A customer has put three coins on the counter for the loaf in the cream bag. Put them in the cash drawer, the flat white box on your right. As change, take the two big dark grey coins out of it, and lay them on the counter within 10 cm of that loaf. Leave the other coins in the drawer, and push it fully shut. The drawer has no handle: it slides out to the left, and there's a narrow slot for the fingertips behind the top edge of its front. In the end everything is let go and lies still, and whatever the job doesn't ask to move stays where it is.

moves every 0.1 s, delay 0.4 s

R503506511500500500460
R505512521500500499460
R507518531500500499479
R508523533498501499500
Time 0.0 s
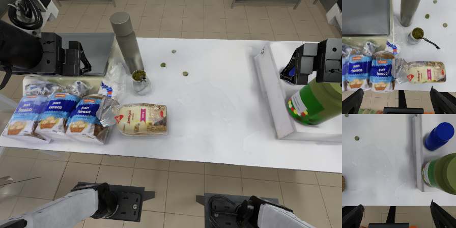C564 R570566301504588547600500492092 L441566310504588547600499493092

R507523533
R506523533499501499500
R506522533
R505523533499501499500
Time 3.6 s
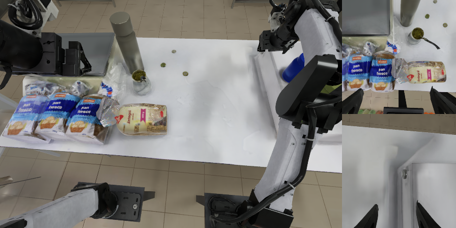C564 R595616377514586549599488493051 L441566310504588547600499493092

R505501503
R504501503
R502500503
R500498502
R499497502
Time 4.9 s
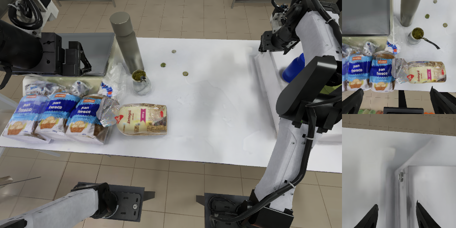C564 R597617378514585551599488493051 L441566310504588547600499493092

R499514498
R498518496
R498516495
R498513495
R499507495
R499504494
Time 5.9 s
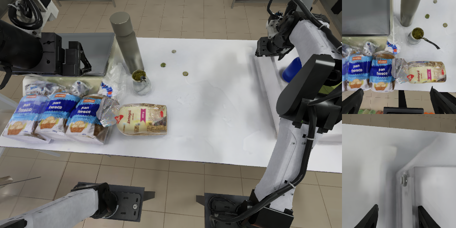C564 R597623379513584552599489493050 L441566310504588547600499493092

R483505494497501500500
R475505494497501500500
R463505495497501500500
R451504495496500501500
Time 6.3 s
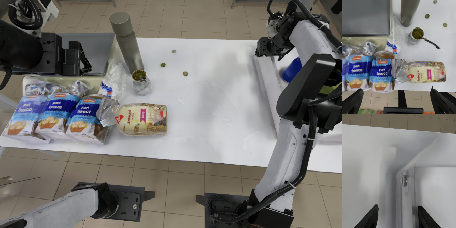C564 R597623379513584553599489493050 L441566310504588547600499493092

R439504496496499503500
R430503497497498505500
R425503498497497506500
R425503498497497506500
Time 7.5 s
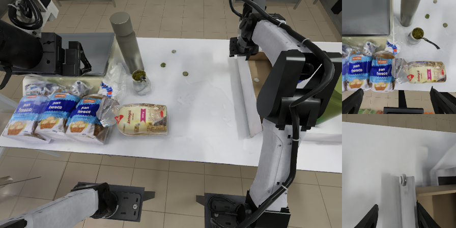C564 R570624381521583551598482489050 L441566310504588547600499493092

R455503499499498505500
R461504500499498504500
R464504500499498503500
R466504500499498503500
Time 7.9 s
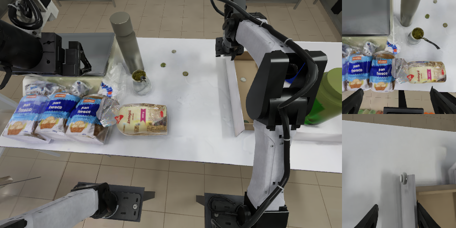C564 R557624381519584551598484491050 L441566310504588547600499493092

R467504500499498503500
R466504500499497503500
R465504500500497503500
R465504500500497503500
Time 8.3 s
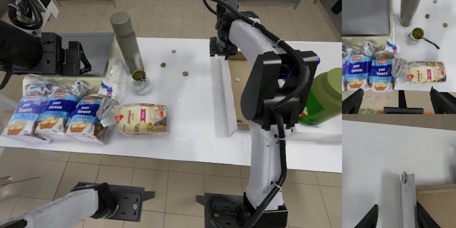C564 R552623381518584551598485490050 L441566310504588547600499493092

R467504500499497503500
R470504500499497503500
R473504500500497503500
R475504499500497503500
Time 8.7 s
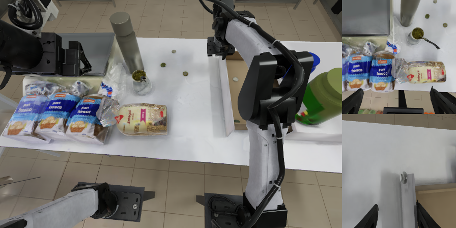C564 R550623382519584550598484490050 L441566310504588547600499493092

R475504499500497503500
R475504499499496503500
R477504499499496503500
R481504499499497503500
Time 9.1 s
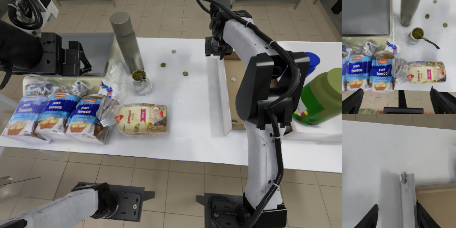C564 R548623382519584550598484489050 L441566310504588547600499493092

R487504499499498502500
R495504499
R501504499
R504504499
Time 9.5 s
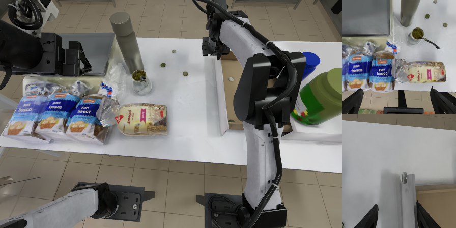C564 R544623382517584551598485491050 L441566310504588547600499493092

R505504499
R504504499
R504504499
R504503499
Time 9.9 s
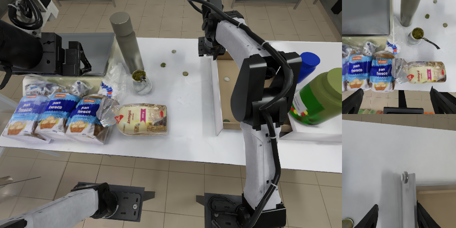C564 R541623382515584551599487492050 L441566310504588547600499493092

R505503499
R504503499
R504503499
R504503499
R505489499
R506476499
R506456499501500500500
R507437502505500499500
R498433499509500500500
R490440496510500501500
R481465489505501500500
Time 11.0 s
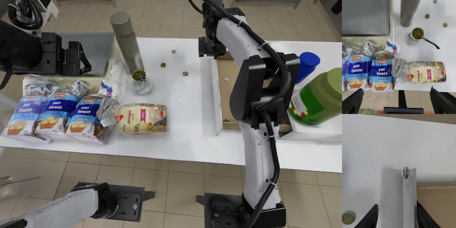C564 R540623380513588546599488494051 L441566310504588547600499494092

R472472488504502501500
R470480491504503501500
R474488492503504501500
R480497494501506501495
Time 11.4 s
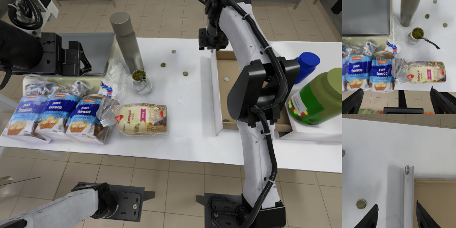C564 R537615378509589544600492497051 L441566310504588547600499494092

R483505495500507500495
R483513498500507500500
R483519500500506500500
R491511501501506499500
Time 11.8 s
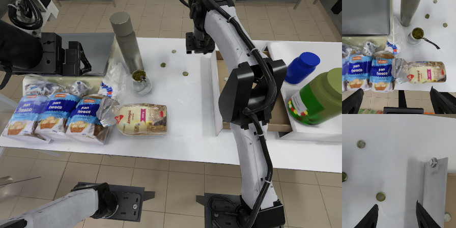C564 R524617375503591542600497500049 L441566310504588547600499494092

R495510501501505498500
R498510502502505497500
R498511502502505497500
R499510500501504497500
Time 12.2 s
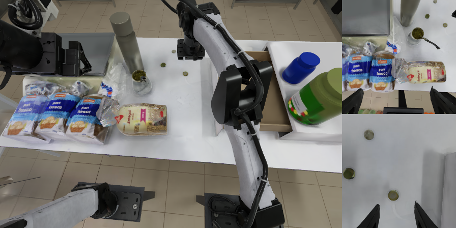C564 R516624373501593538600500498046 L441566310504588547600499494092

R502508500502504496500
R505505501503504496500
R507502501503504496500
R506496502504503496500
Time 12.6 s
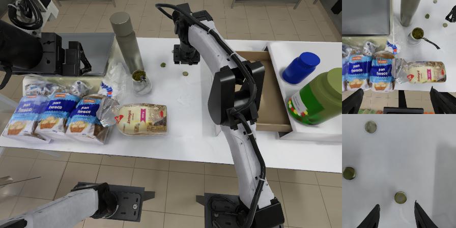C564 R513629372500593536600502496046 L441566310504588547600499494092

R506492503505503496500
R506491503505503496500
R505489503506503496500
R505484505507503497500
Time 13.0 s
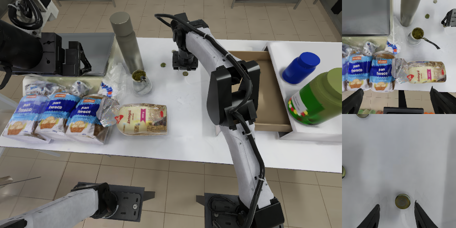C564 R512636371500595533600502495046 L441566310504588547600499494092

R506480504506503497500
R506478504506503497500
R506478504506503497500
R506478504506503497500
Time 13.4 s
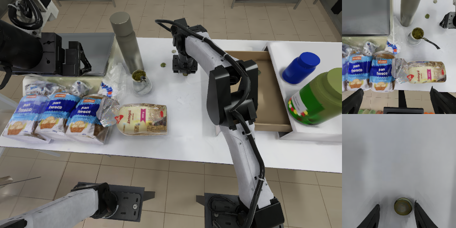C564 R512640370501595532600501495046 L441566310504588547600499494092

R506478504506503497500
R505479504505502497500
R504479505505502497500
R504480505505501498500
R503482505505501499500
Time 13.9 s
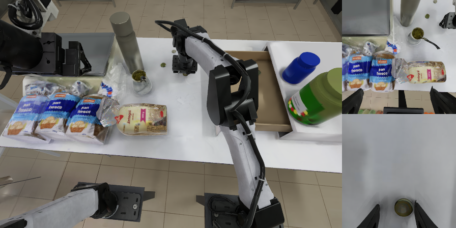C564 R512640370501595532600501494046 L441566310504588547600499494092

R502488503503500499500
R501497502
R500505500
R500506500
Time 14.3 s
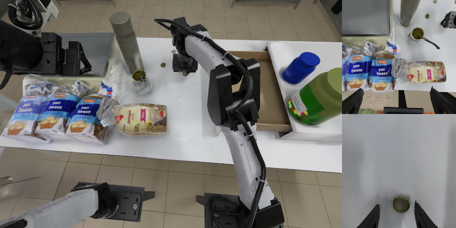C564 R513637370503594535600500493046 L441566310504588547600499494092

R499506500
R499506500
R499505500
R499505500
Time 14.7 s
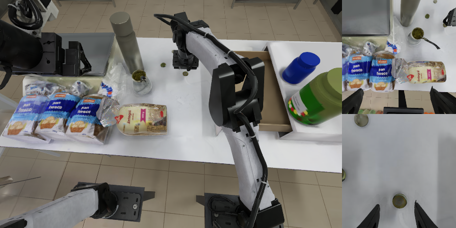C564 R514634371504593538600499492046 L441566310504588547600499494092

R499505500
R499505500
R499505500
R501512497
R504520493
R505525489
R506519486
R504507492
R505509490
R504510490
R505511490497501500500
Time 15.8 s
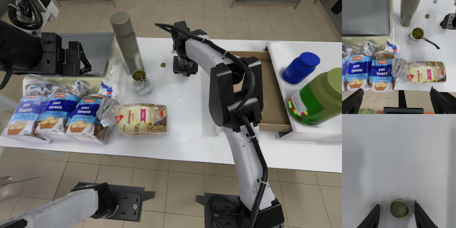C564 R514640371504593538600499493046 L441566310504588547600499494092

R505511490496501500500
R505511490496500500500
R505511490496500500495
R505511490496501500495
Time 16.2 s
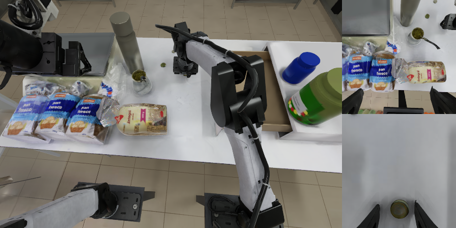C564 R514640371503592540600500493046 L441566310504588547600499494092

R504511490496501500494
R504510490496500500494
R504510492496501500494
R503510493496501500494
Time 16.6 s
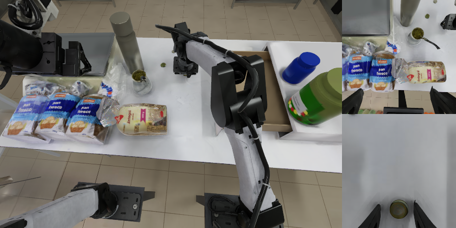C564 R514640371504591540600499493043 L441566310504588547600499494092

R503510494497501500494
R503509495497501500494
R503510494497501500494
R502510495497500500494
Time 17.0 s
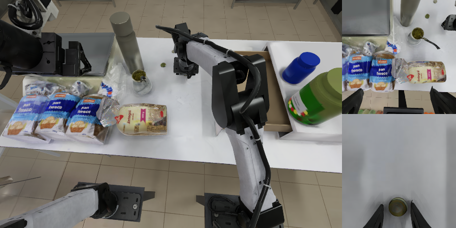C564 R514640370504592540600499493034 L441566310504588547600499494092

R501509495497500500494
R501509495497500500495
R501509496497500500495
R500500497497500500507
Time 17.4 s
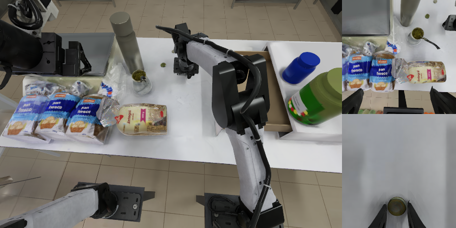C564 R514640369504592540600499493026 L441566310504588547600499494092

R499491499
R499482500
R497474508
R496475514506500502500
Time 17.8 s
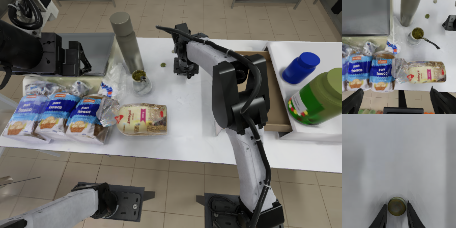C564 R515640369504592540600499493026 L441566310504588547600499494092

R496477517508501502500
R496480516508501502500
R496480516508501502500
R497480516508501502500
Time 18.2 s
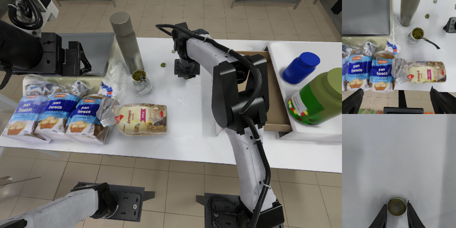C564 R515640364505595531600497494026 L441566310504588547600499494092

R497480516508501502500
R497481514507501501500
R498483511505500501500
R500489507503500500500
R501495503
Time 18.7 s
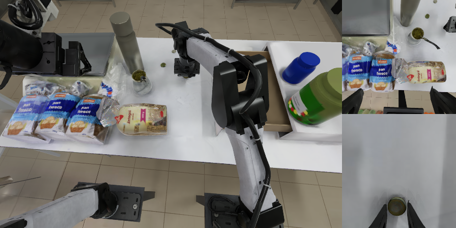C564 R515639365504595532600498494026 L441566310504588547600499494092

hold
hold
hold
R508489498
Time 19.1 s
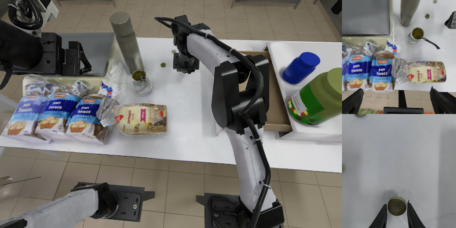C564 R514635369503593537600500493026 L441566310504588547600499494092

R515479497
R525465496
R533449499503500500500
R538436500505500501500
R537430501507499503500
R534437500507498503500
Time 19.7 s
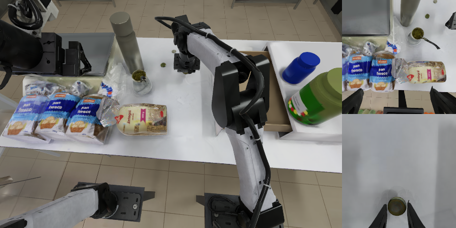C564 R516635367504594533600498493026 L441566310504588547600499494092

R532449497505497503500
R532463495503497502500
R533470494502497502500
R536476493503497502500
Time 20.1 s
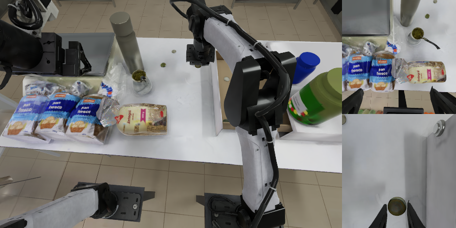C564 R528622366506594533599497491026 L441566310504588547600499494092

R537480492503497503500
R537489490502496502500
R536498490501496502500
R533508489500496502500
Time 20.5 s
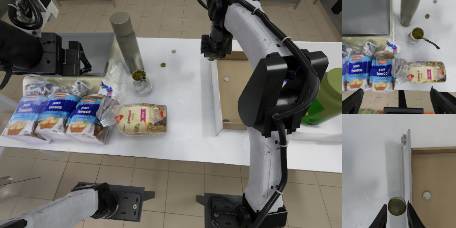C564 R540614365507594534599496490026 L441566310504588547600499494092

R531513488500496502500
R528516488500496502500
R526516488501496502500
R522519489501496503500
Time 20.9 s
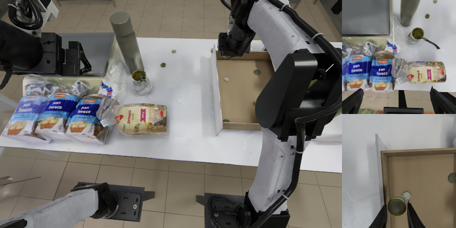C564 R554613364507593536599497489026 L441566310504588547600499494092

R519520489501496503500
R511512491501496502500
R506510492501497502500
R502509494501497502500
